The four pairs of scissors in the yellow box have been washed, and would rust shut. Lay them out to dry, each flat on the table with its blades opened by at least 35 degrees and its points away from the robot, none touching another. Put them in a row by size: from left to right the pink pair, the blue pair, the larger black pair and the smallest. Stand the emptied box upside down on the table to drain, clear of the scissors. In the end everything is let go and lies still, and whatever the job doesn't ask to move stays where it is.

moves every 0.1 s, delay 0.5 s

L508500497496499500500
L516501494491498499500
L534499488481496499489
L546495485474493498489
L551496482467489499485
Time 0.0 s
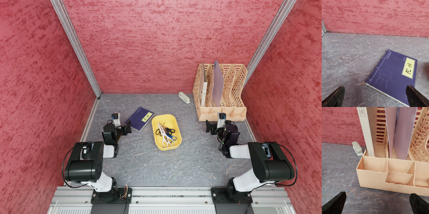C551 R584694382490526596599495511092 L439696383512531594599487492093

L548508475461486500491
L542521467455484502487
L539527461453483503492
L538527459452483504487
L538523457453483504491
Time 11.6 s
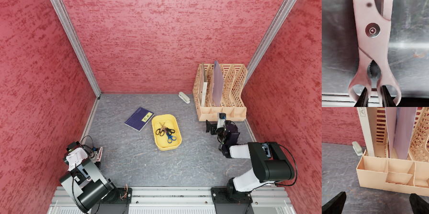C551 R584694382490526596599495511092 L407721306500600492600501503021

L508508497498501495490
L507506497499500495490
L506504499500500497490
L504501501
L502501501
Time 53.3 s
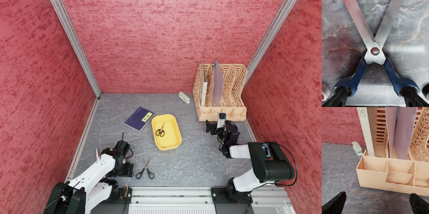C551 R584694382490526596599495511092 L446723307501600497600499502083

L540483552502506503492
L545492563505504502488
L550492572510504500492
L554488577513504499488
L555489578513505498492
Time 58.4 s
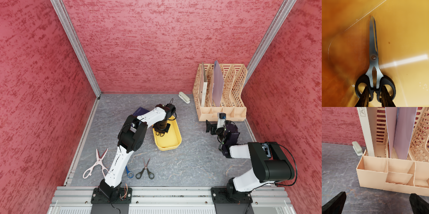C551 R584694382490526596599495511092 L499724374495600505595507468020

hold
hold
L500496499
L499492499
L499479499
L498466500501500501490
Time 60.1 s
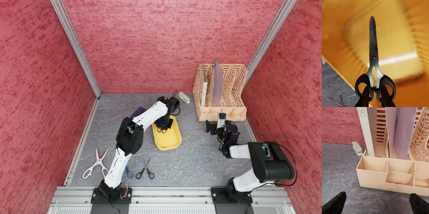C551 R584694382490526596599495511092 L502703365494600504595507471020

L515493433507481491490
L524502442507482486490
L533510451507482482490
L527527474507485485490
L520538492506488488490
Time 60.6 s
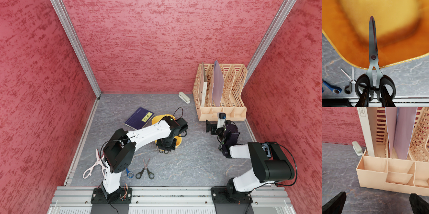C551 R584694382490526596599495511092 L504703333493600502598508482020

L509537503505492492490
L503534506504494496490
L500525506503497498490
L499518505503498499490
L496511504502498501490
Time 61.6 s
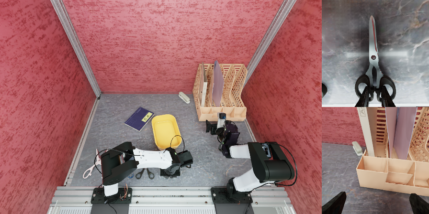C551 R584694382490526596599495511092 L511722309502600506600498500020

L495501504
L495501504
L496500504
L498499504
L498498504
L498498504
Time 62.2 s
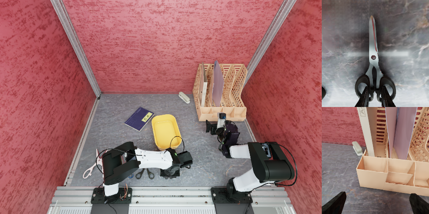C551 R584694382490526596599495511092 L510723308501600506600499500020

L498498503
L499499502
hold
hold
hold
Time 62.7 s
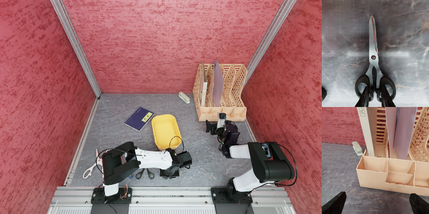C551 R584694382490526596599495511092 L509724309500600506600500501020

hold
L501499500500501499514
L501500500500501500511
L501499500500500500509
L502498499
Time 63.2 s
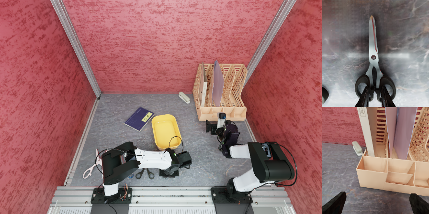C551 R584694382490526596599495511092 L509724309500600508600500501020

L502499499
L502499499
L502499499
L502499499
L502499499
L502499499
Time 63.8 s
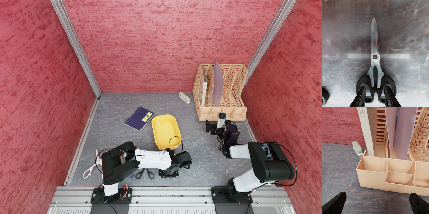C551 R584694382490526596599495511092 L509724310500600509600500502030

L502499499
L502499499
L502499499
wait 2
L499501499
hold
L499501499500500500540
L499501499500500500540
L499501500500500500534
L499501500500500500513
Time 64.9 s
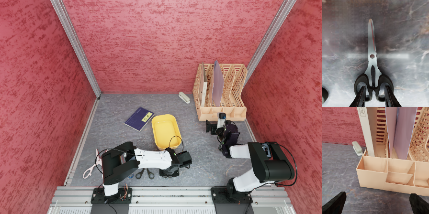C551 R584694382490526596599495511092 L509723310500600509600499502030

L499501500500500500507
hold
hold
hold
L499501500500500500493
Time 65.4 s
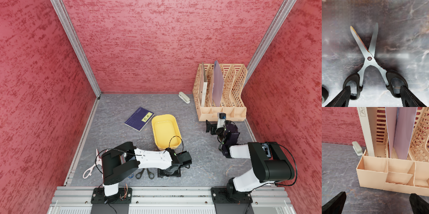C551 R584694382490526596599495511092 L509723310500600508600500502078

L499501500500500500493
L499501500500500500495
hold
hold
hold
hold
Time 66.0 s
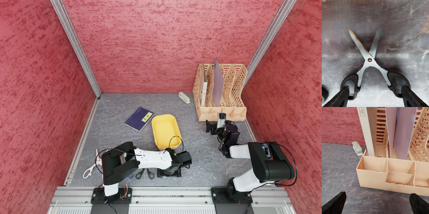C551 R584694382490526596599495511092 L509723310500600508600500502077

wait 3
L500490500
L500480500
L500458500500499498494
L503436502501498495494
L496433521502496492489
L485440539502494492492
L470464560501494494489
L467481569500496496493
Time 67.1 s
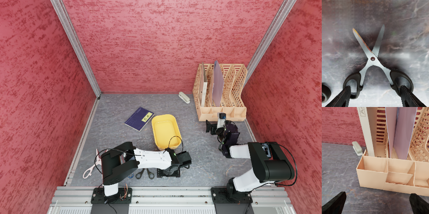C551 R584694382490526596599495511092 L508722309499600508600500502073

L470488573501500494489
L476488574502502492492
L480488577503503491489
L482491579503504491493
L485501572502504492491
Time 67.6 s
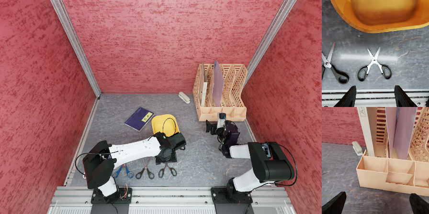C551 R584694382490526596599495511092 L504701324510599512599488512057

L487508566502504492494
L496515542502505494500
L503518524502506495500
L507511511503505497500
L508507506502504497500
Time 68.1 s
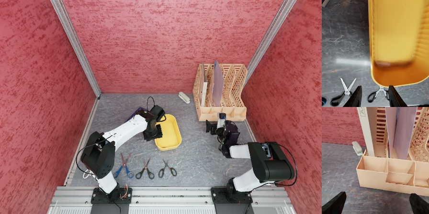C551 R584694382490526596599495511092 L490697355518597514596480521040

L506506505501503499500
L505505504
L505505503
L505505503
L504505503
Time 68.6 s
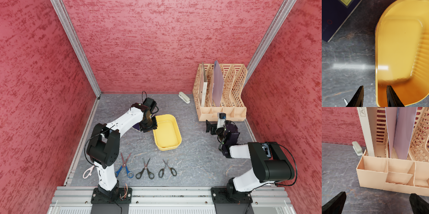C551 R584694382490526596599495511092 L486701367523596515595475519036

L503503502
L503501502
L502498501
L501498501
L501498501
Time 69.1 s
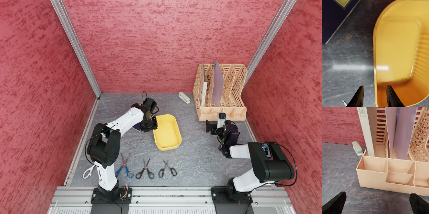C551 R584694382490526596599495511092 L486702368523596515595474518036

L500498501
L500498502
L500498501
L500498501
hold
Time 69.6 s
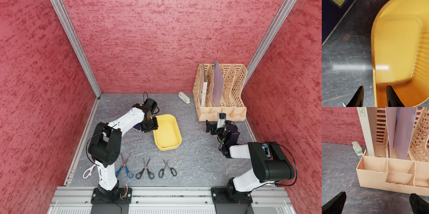C551 R584694382490526596599495511092 L487703368524596515595474517036

hold
L501504500499499501500
L501510500497499502500
L503522500493499504500
L504533499490498506500
L503533497491498506492
L501527495494498504492
L499513496497498502477
L498507498499498501481
L497506497499498501480
L497505497499498501490
L497505496
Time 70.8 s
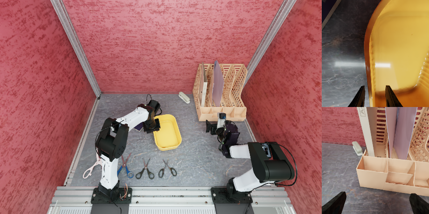C551 R584694382490526596599495511092 L490712369520598507596479518030

L497504496
L497499496
L497494496
L497481497500500501496
L497467499502500501496
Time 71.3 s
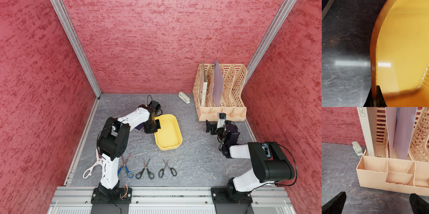C551 R584694382490526596599495511092 L490713369520598507596479518004

L498457503512505498496
L499450506522509495496
L499446508530512492496
L501446512535514491496
R493498497501497501500 L503453520537515490496
R487496494502495501500 L504460525538516490496
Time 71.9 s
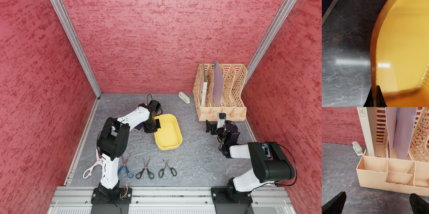C551 R584694382490526596599495511092 L490711369519598506596480519004

R471491486503489503500 L504466526538516490496
R457485479505483504500 L505467527540516490496
R448478476508479505500 L505464528541515489496
R446477475509477506500 L508460530543516487496
R445479474508477506500 L509456531544517486496
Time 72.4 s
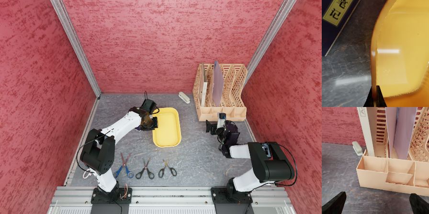C551 R583694382490526596599495512092 L489696369529590532595470497004

R445479473508477507500 L509454530546517485496
R444476473508477507500 L510451529547518485496
R446476472508477507500 L510448527548518485496
R446476472508477507500 L511445527548519485496
R447477471508477507500 L510449524548519486496
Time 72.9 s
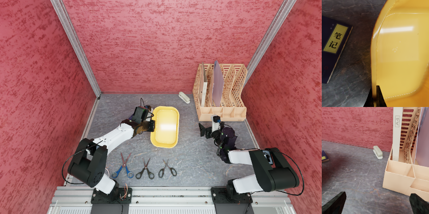C551 R567690375468520593594498533092 L488694374543572554590469469004

R450478473508478507500 L508454519545518488496
R454479475507480507500 L507455513543517488496
R465484482506485505500 L506454508537514490496
R474486488505489504500 L505456503532511492496
R486487496504494504500 L504460498524508494496
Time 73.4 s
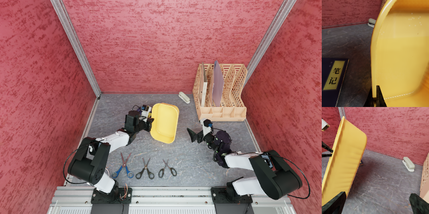C551 R542682364438509578579500562092 L489688383564536568577477440004

R492489499503496503500 L502466497518505496496
R495492500502498502500 L500474498513503497496
R496494500 L498479499511502498496
R497494501 L498481499509501498496
R497494501 L498484499508500498496
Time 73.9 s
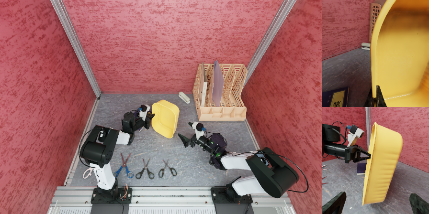C551 R529678357425502566566499575092 L491683387575510565566490425004

R497495501 L499489499505500498496
R498497500 L499492499504500499496
L499497499
hold
L499502500
